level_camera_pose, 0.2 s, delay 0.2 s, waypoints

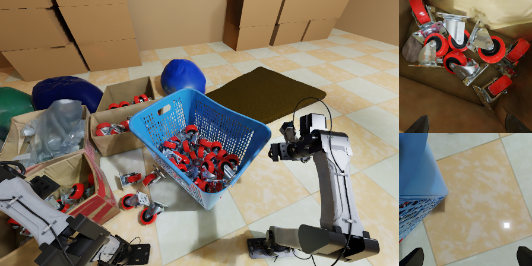R 347 535 384, -4 89 46, 100 2 5, 92. L -545 565 208, -32 93 20, 46 -3 89, 76. Camera 833, 1 73 68, 100 -1 0
R587634346496589546600502505092 L364641302468593520546497589076

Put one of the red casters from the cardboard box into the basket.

L363643300469594514544501590078
